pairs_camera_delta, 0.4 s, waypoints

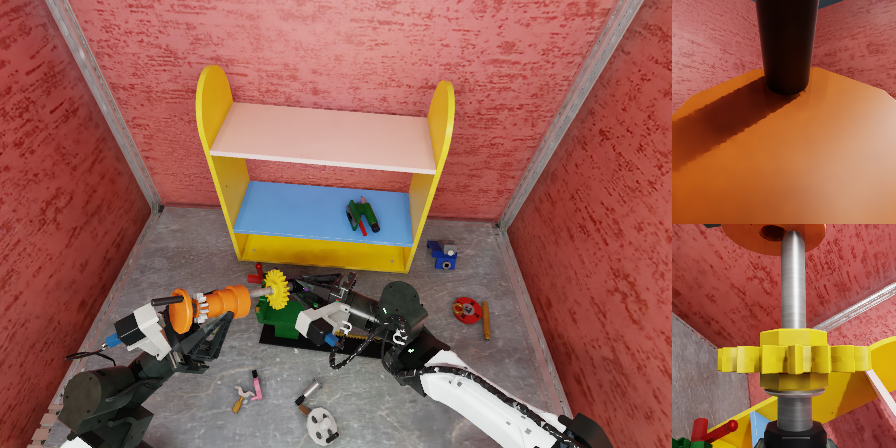R -65 113 635, -92 -34 19, 27 -90 -34, 27. L -178 127 542, 74 -68 2, 57 61 -55, 43. Camera 882, 3 -66 -75

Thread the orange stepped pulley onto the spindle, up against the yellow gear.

R: position x=+0 y=+0 z=-1 rotation rx=+0.1 ry=+0.0 rz=+0.0 grip=-27 | L: position x=-2 y=-3 z=-14 rotation rx=+4.5 ry=+2.1 rz=-2.3 grip=-43
